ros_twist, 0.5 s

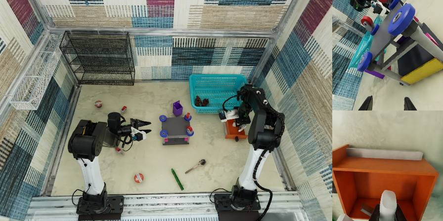R 382 -379 59, -6 0 -100, 100 -2 -5, 17. L 354 99 86, 26 -95 -18, -61 -2 -79, 36. Camera -168 33 982, 57 -3 -82, -2 -100 1

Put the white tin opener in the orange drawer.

right_twist: {linear: {x: 0.000, y: -0.001, z: 0.000}, angular: {x: 0.00, y: 0.00, z: 0.00}}
right_gripper: {position: 0.000}
left_twist: {linear: {x: -0.021, y: 0.034, z: 0.008}, angular: {x: -0.01, y: 0.55, z: 0.44}}
left_gripper: {position: 0.036}
